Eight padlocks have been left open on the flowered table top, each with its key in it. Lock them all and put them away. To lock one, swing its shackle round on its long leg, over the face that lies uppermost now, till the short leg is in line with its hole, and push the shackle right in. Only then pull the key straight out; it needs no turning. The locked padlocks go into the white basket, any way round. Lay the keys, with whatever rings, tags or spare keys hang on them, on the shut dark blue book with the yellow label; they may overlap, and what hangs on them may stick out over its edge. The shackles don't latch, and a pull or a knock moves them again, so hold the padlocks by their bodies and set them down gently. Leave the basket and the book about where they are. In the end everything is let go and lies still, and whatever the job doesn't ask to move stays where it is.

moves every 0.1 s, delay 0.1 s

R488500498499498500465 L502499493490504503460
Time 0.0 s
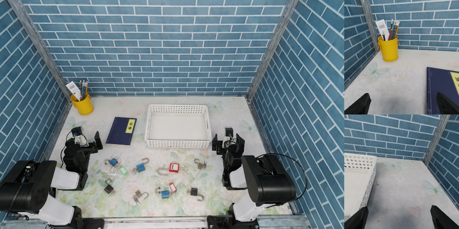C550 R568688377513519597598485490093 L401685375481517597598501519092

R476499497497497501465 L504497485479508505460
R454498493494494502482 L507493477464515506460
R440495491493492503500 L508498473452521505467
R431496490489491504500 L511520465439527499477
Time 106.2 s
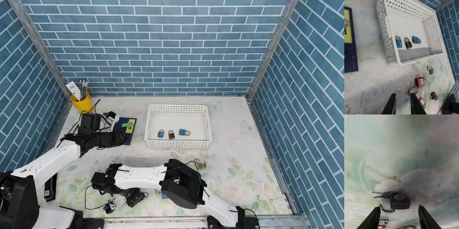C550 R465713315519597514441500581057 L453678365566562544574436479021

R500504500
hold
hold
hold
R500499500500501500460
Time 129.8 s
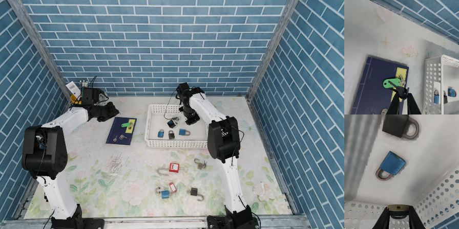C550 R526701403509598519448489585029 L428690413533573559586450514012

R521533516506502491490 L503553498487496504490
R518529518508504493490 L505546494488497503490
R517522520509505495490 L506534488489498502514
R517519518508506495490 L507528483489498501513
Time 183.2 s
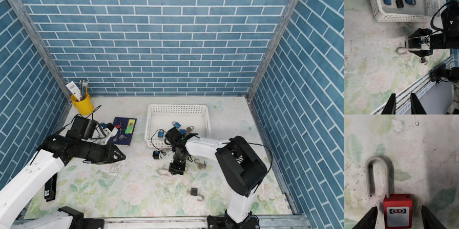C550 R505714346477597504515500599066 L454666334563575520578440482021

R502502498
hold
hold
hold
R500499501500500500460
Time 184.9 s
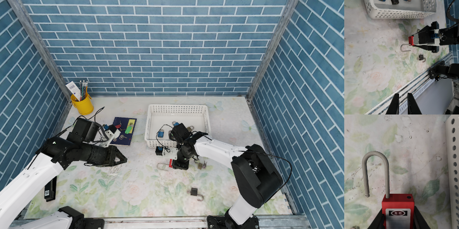C550 R505700346462592511516495599038 L457664330563575519577440479013

R453431499526488548490 L518515508499496500500
R450439505523488541490 L513517511499495500500
R452444507521489535490 L510513511499495500500
R459458510517492527490 L507505511500496499500
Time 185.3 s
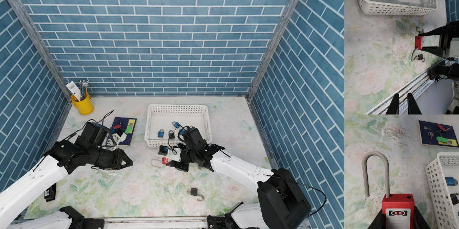C550 R496686344430568521511481598038 L462668330563576518578440480013

R464472509514493522490 L505502509
R475481506510496516490 L503503507
R482485505507497511490 L502503505
R488483502506498509490 L501503504
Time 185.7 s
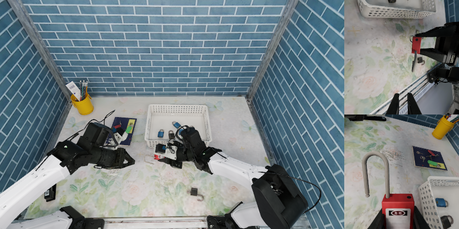C550 R488682346419554523510474596038 L464668331563575520577440480013

R489483502505499508490 L501503503
R491486501504499506490 L501503503
R492488500503499505490 L501503503
R493490500502499504490 L501502502
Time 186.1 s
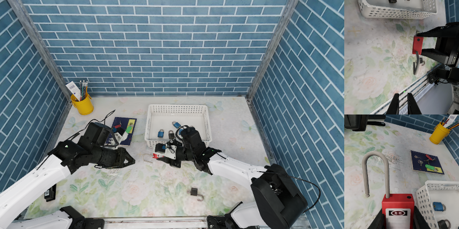C550 R486680346416550524510471595038 L464669332563575520578440482013

R496492500502500503490
R498495501
R499497500
hold
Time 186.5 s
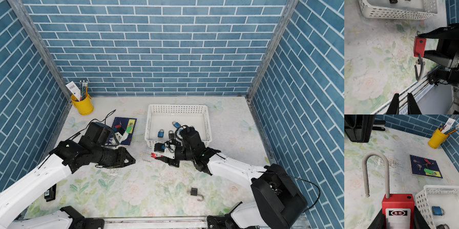C550 R485678347415547524510470595038 L464669332563575521578440482013

hold
hold
hold
hold
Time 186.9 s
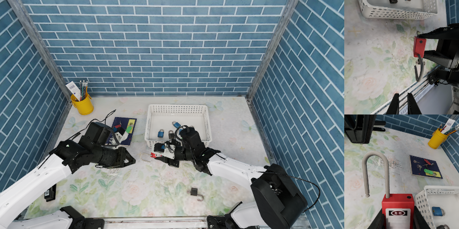C550 R485678346415547524510471595038 L464669332563575521578440482013

hold
hold
hold
hold
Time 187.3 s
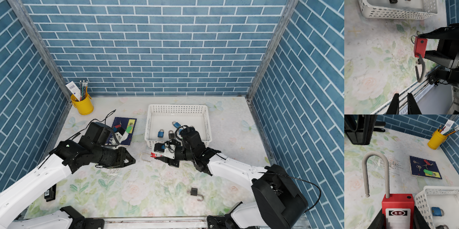C550 R485678346415546524510470595038 L464669332563575521578440482013

hold
hold
hold
hold
hold
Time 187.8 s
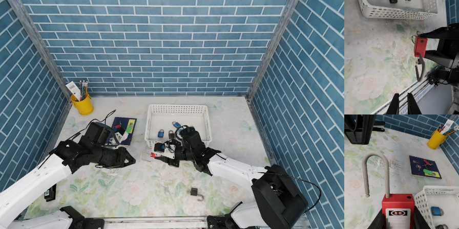C550 R485678347415547525511470595038 L464669332563575521578440482013

hold
hold
hold
hold
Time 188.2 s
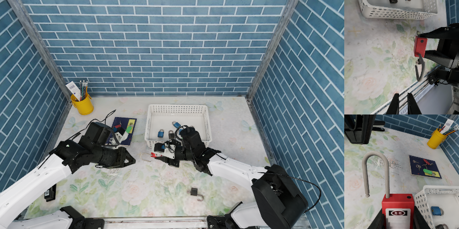C550 R485678346415547524511470595038 L464669332563575521578440482013

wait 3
L504503504510511503500
L509505508520522507500
L512510509526530509500
L513512508529534510500
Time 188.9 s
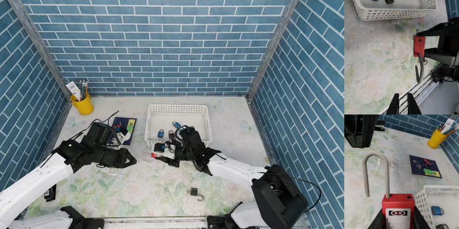C550 R485678346415547524511470595038 L465671333562576519577444469013

L509509505526531509500
L507506503523527508500
L504501503516518505500
L502499503511511502500
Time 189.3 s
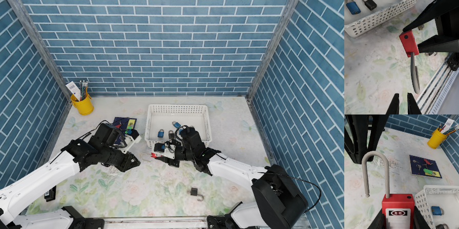C550 R485678346415547524511470595038 L468674333561577518567462436013

L501499503506506501500
L501498503504503500500
L500498503503502500500
L500498503
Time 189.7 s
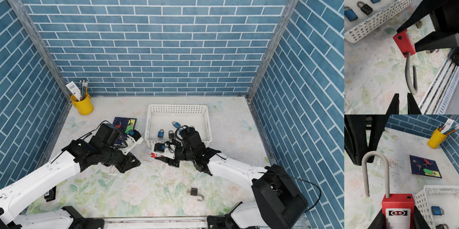C550 R485678346415547524511470595038 L468674333561577518564465431013

L500498502
L501499501
L500499501
L506493507503500496500
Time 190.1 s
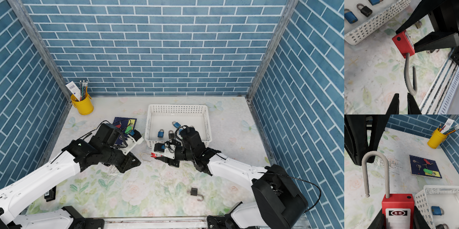C550 R485678346415547524511470595038 L469674334561577518563467430013

L511487512506501492500
L514484513508501491512
L514483513508501491512
L513483513508501492507
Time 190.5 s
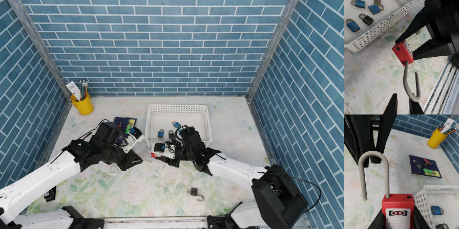C550 R485678347415547525511470595038 L471671337565573523561468428024

L512483512508501492500
L512482511508501492500
L512481511508501492500
L512481511508501492500
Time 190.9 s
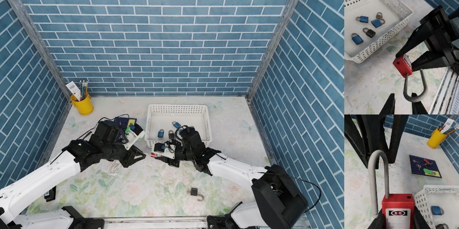C550 R485678347415547525511470595038 L473668340568567528560471425024

L511482510508501492500
L507486508506501494500
L503490506503500495500
L501493502501500497481
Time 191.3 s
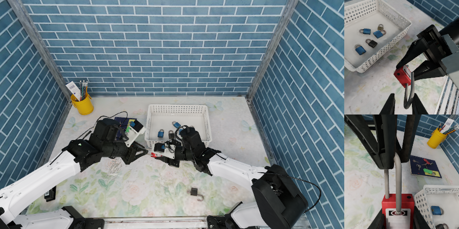C550 R485678347415547525511470595038 L475665343571562532559473424024

L501495501500501497481
L497495497489492494491
L493494494478484490500
L491495496468475485500
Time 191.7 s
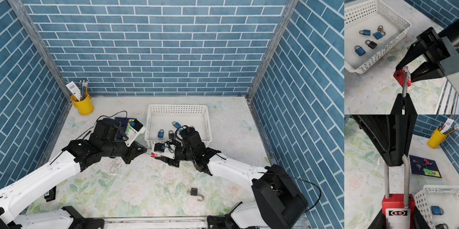C550 R485678346415547525511470595038 L475664343572562532560470426005

L490495497461469482500
L493500499459468483506
R502500502 L495505502460468484500
R502500502 L502507504472477489500
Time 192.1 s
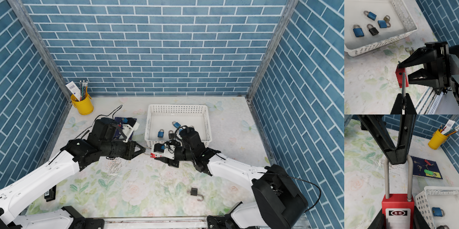C550 R485678346415547524510470595038 L474665343572563531570439463005

R501501502 L509509507483485494500
L513512507490492498500
R500498502 L514514507493494499500
R499497502 L510511505493494500500
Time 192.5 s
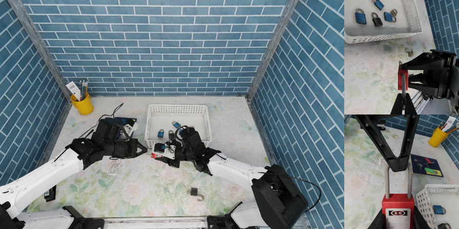C550 R486679346416548524511472595038 L476668344571564529570433475005

R499497502 L506509502493494500500
R496494501503499502490 L499500497494496498526
R496493502504498502490 L493492493495497497526
R496494501503499502490 L489488491496499495516
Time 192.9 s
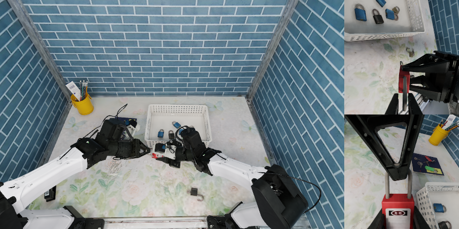C550 R486679346416548524511471595038 L477670344570565529571433479022

R498498500 L487484487497501493500
R499500499491506502490 L486483487498502491500
R500501499482512503490 L488485487499503490500
R501502500468524506490 L493498486499503492500
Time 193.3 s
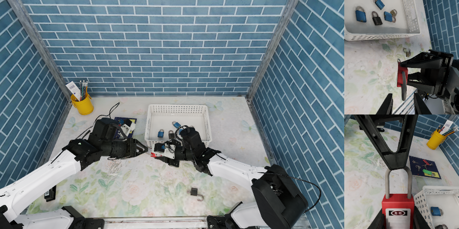C550 R485678346415546524513473595038 L473665343574560530567428480030

R503502502457534508490 L498509487499503493500
R505502503450542510490 L504514488499504492500
R506503505446548512490 L507511490500504490500
R507502507445551515490 L510506491501504488500
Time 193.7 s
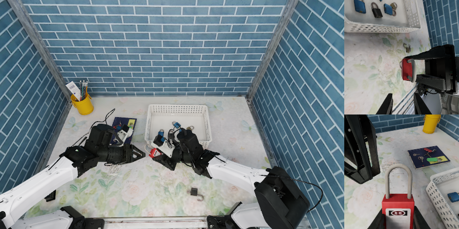C550 R484678345418550529537507593038 L472672339576559526564426480030

R508501509446554517490 L512501492502504487500
R509501510448555520490 L514499493502504487500
R508500510450556522490 L515499494502504487500
R508499510459549520490 L518497497502504488500
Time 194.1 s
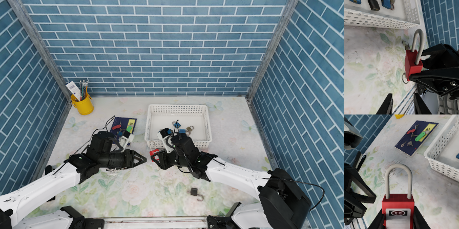C550 R484679344426555538567553552038 L473677337581553525558421479030

R508497510467543517490 L521498499501504489500
R509496511479531511490 L517495501501503492500
R508495510488521507490 L511493500500503493500
R508495509494513503490 L506491499500502495500
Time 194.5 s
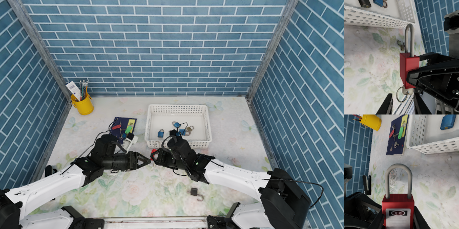C550 R484680344432558545568573509038 L477679337585548523552418477030

R506495507497509501490 L504493498500502496500
R506495506499507500490 L503495497499501497500
R505495506500506500490 L503496497499501497500
R504496505500505500490 L502497497
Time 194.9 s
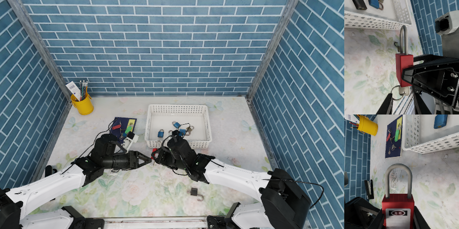C550 R485680345434559547567574502038 L478678337586545523550417475030

R503498504500503499490 L502498497
R502500502 L501499498
hold
hold
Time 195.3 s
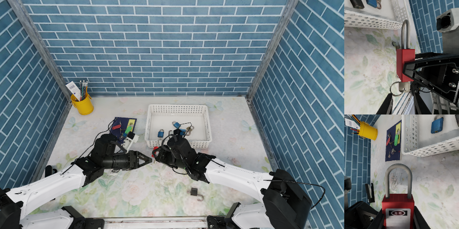C550 R486678346436559549567574500038 L479677337587544523549416476030

hold
hold
hold
hold
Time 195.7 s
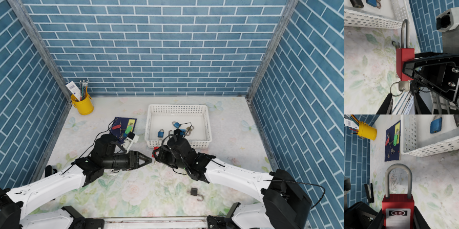C550 R486679346436559549568574499038 L479677337587544522548416476030

hold
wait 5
L505502502502499501500
L511505504503498501500
L514507505503498501500
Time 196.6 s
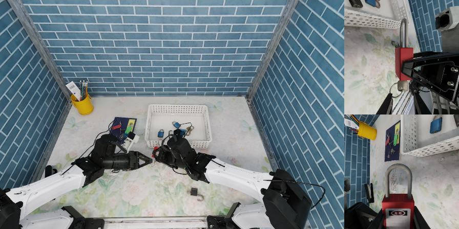C550 R486679346436559549568574499038 L480677336588543522548416474030

L513511507501497501500
L511506510501496501500
L512498513501497500500
L509496512501497499495
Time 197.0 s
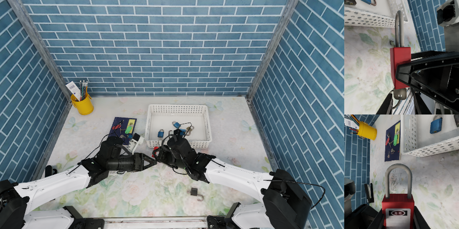C550 R486679346436559549568574500038 L484679336587544522548417473030

L507496512501497499495
L504500506500498500500
L502504502499499501500
L501504502499500501487
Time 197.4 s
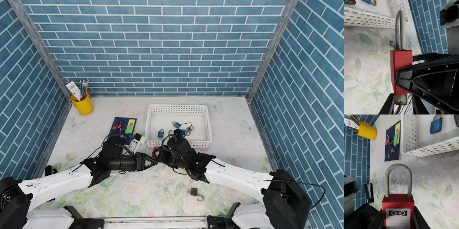C550 R486679346436559549568574500038 L485679336587544522549417474026

L501504502499500501487
L502502502499500500493
L502501502499500500495
L502501502499500500495
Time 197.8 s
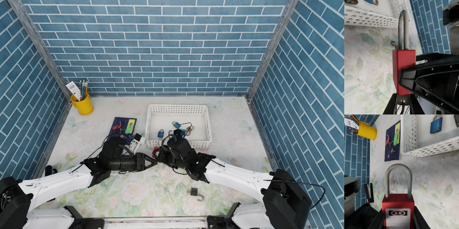C550 R486679346436559549568574500038 L485680337587545522550417474018

L502501502499500500495
L502501502499500500505
L502501501
hold
